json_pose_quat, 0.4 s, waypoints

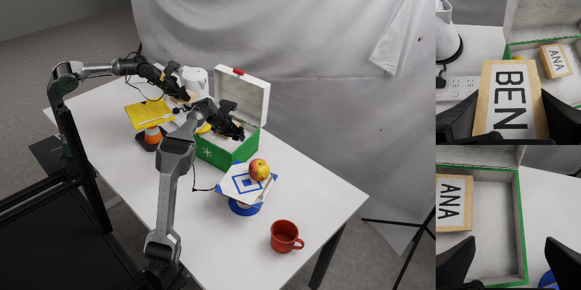R 484 -84 169, 58 -8 -81, 10 -98 16, 83. L 438 169 240, 62 -16 -77, -6 -99 16, 65. Camera -230 -798 1037, 49 55 -68, 75 -67 0
{"right": {"position": [0.484, -0.084, 0.169], "rotation": [0.064, 0.949, 0.073, 0.301], "gripper": 0.083}, "left": {"position": [0.438, 0.169, 0.240], "rotation": [0.085, 0.941, 0.000, 0.328], "gripper": 0.065}}

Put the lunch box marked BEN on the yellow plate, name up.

{"right": {"position": [0.514, 0.004, 0.143], "rotation": [-0.035, 0.929, 0.097, 0.357]}, "left": {"position": [0.365, 0.265, 0.219], "rotation": [0.103, 0.908, -0.095, 0.396], "gripper": 0.053}}
